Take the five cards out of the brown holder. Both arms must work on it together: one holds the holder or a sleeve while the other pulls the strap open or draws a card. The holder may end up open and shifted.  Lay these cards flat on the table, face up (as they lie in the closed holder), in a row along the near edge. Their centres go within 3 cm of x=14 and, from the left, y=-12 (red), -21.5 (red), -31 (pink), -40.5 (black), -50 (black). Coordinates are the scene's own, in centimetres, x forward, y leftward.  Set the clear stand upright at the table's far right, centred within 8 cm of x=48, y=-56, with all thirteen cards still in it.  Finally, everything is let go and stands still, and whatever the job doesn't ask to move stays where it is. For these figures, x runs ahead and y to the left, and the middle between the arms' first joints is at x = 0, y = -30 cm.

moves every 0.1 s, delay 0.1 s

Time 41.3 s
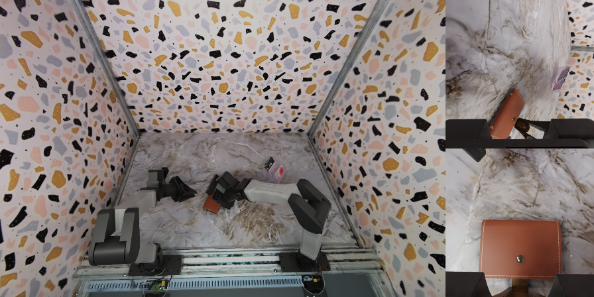C549 R508718349454587516533500594019 L472700351570555546546417531021

R522497530498468499490
R523498527498468499490
R523498526497467499490
R524499526497468499490
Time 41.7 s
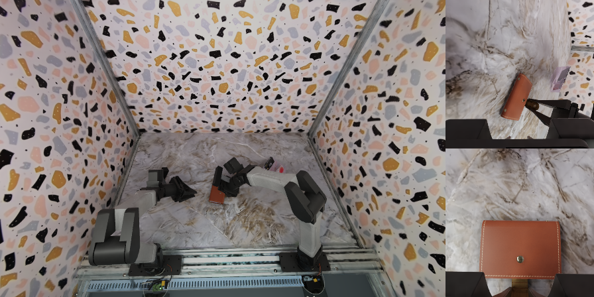C549 R513718362452587505509499600019 L472700351570555546546417531021

R525498525496468500490
R527498524496468500490
R527498523496468500490
R527498522496468500490
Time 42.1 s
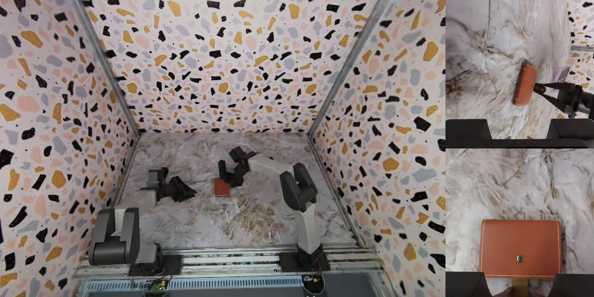C549 R518718373452588494486499599019 L472700351570555546546417531021

R527498521496469500490
R526497517495471500490
R525497512495474500490
R521497505494478500490
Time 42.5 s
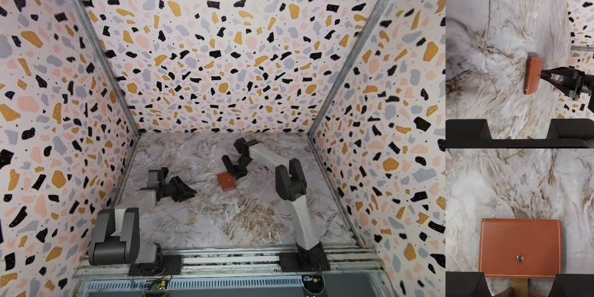C549 R524719385456588483462498592019 L472700351570555546546417531021

R518497499494482500490
R514497493494488500490
R511496489494492501490
R509496490495495501490
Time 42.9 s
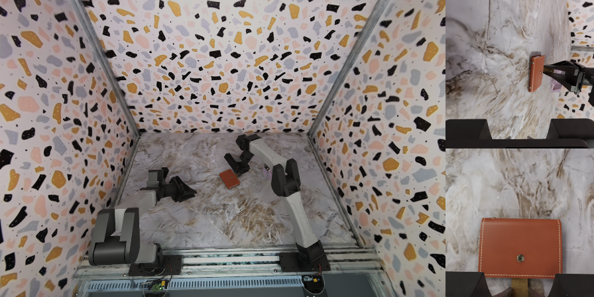C549 R527719389459588477448499586019 L472700351570555546546417531021

R508496492495497501490
R507496494496498501490
R506497494496499501490
R505498495497499501490
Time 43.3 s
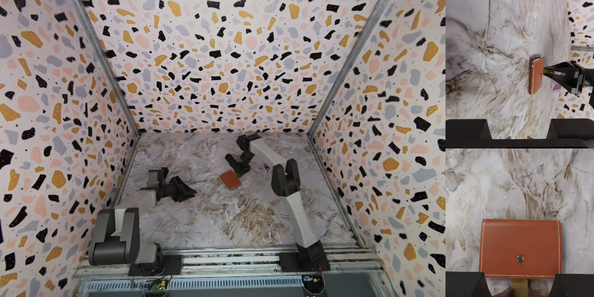C549 R528719388460588474446500584019 L472700351570555546546417531021

R503498496
R500498497
R499498498
R498499499
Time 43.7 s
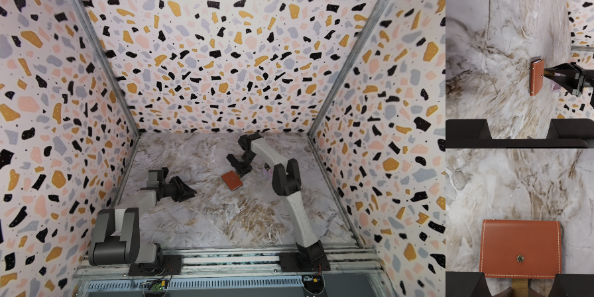C549 R530718387460587472445502584019 L472700351570555546546417531021

R498500499
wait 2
R499500500500500500527 L509504508
R499500500500500500527 L517508516
R500493500500500500526 L522510522
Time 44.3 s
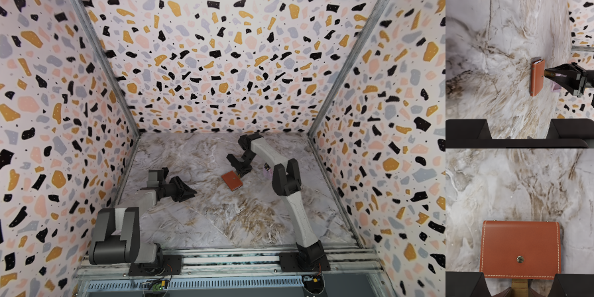C549 R530718387459587471445502584040 L474701351571556544546417532021

R501486501500500500505 L523508526503499501500
R500475502503500502500 L513502524505497502500
R500468502505500504500 L506498521506496502500
R501463500507500504500 L501497515505496502500
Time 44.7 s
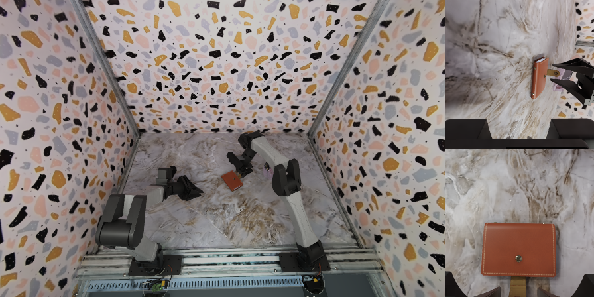C549 R529715387459586472445501584046 L479704355572556542546417532021

R500452500510500505500 L500498511504497502500
R500450500505513507500 L501499509503497502500
R499453500500525509500 L501499509503497502500
R500463499493535510500 L501499507502498501500
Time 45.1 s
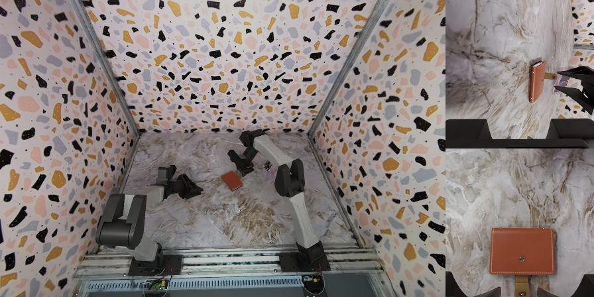C549 R529707385455585474449500586046 L479704356571556544546417531021

R500471502491541511500 L500499505
R498474504490544512500 L500500503
R496473504491545512500
R494472506493545513500
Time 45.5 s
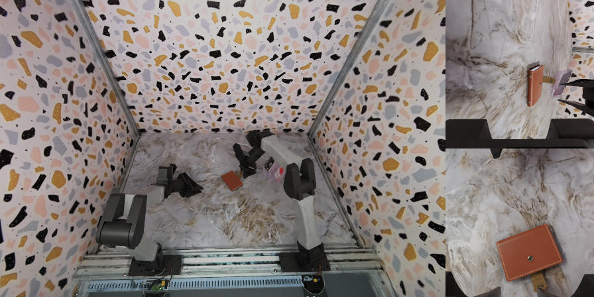C549 R531704380443579480484513598046 L479703358570555546546417530021

R493472507494545513500
R493476508494545513500
R494479509493546513500
R494484511493546513500
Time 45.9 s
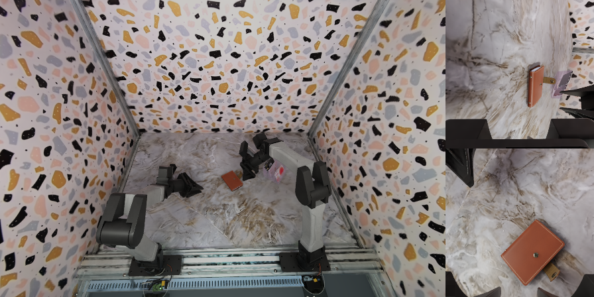C549 R532702376433574495524528593046 L479704358569555546546417530021

R494486514493547513500
R495488518494547512500
R496490521494548511500
R497494524497541509500
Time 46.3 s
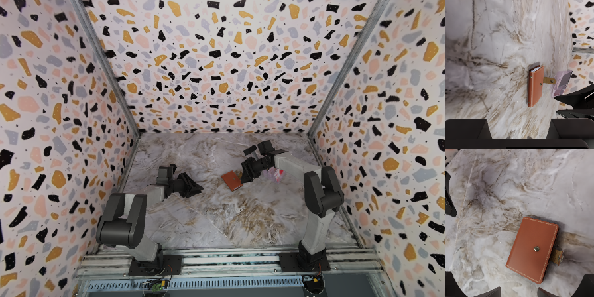C549 R531705372430570511556545569046 L479704358569555546546417530021

R498497525500535508500
R497498525504524506500
R498499523507516504500
R498497522509511502500
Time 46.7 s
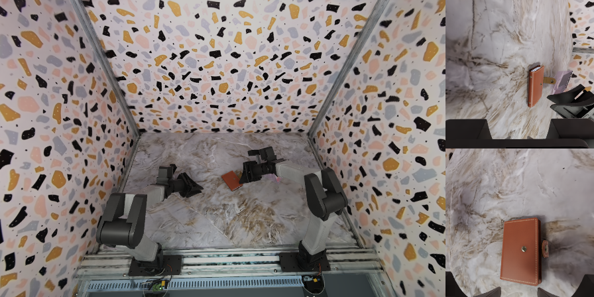C549 R530710373432569524571553547046 L479704358569555546546417530021

R498501518509508501500
R500504514507506500500
R502507511505505500500
R502507511505505499500
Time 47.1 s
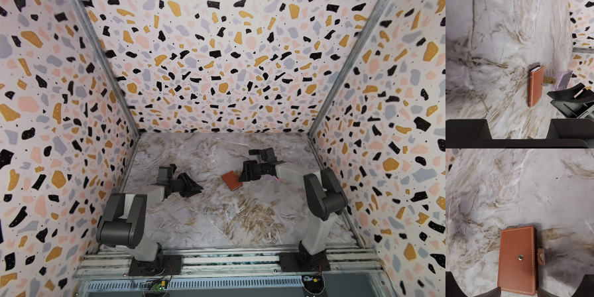C549 R530710376431566530571553546046 L479704358569555546546417530021

R502509509504505499500
R502508508503504499500
R503506508503504499500
R502505508503504499500
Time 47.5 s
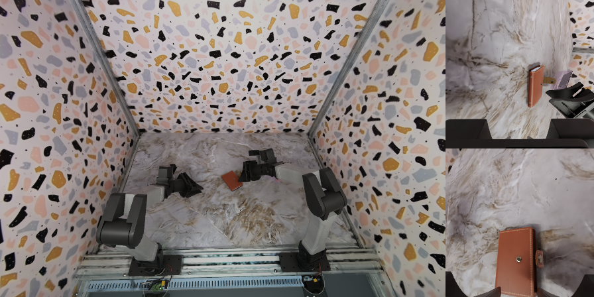C549 R530712377431566531571553546046 L479704358569555546546417530021

R502503508504504499500
R502503507503504499500
R502504507503504499500
R502503506502504499500
